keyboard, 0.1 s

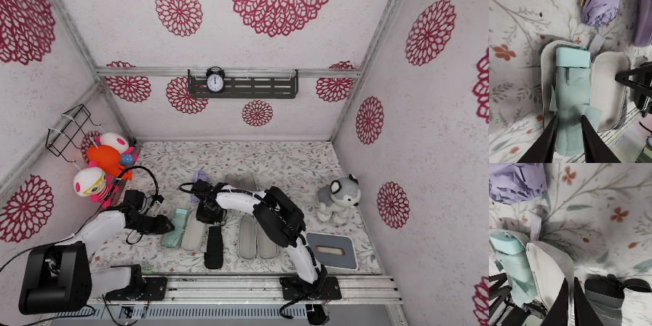R -159 826 383, -33 94 1, 94 33 -6, 7. L -303 814 345, 48 86 19, 88 -47 -10, 36. Camera 862, 0 76 65, 100 0 0

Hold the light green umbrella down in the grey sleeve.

R> x6 L> a1 f3 x12
